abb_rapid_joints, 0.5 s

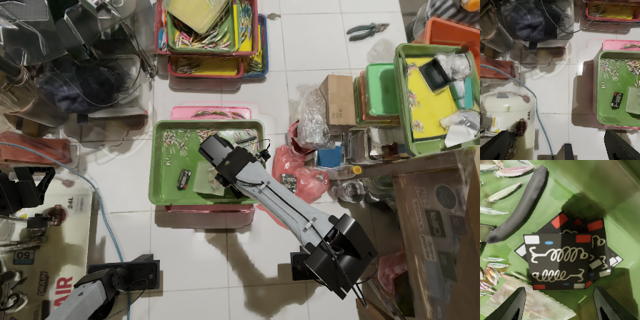R joints 44 119 89 -61 0 101, 280 -41 36, -1 -1 -100, -84 -55 1, 69. L joints 12 77 99 -83 5 10, 280 354 314, 50 1 -87, 1 -100 -1, 92. Camera 217 -33 726, 17 -4 -98, -5 -100 3
T_ROB_R: MoveAbsJ [43.7,119.1,89.2,-60.7,-0.3,100.6], vmax, fine, tool0;
T_ROB_R: g_MoveTo 68.6;
T_ROB_L: MoveAbsJ [11.9,77.0,99.5,-83.0,5.4,10.2], vmax, fine, tool0;
T_ROB_L: g_MoveTo 92.2;

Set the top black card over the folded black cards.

T_ROB_R: MoveAbsJ [43.7,120.1,87.3,-57.9,-0.2,100.6], vmax, fine, tool0;
T_ROB_R: g_MoveTo 68.0;
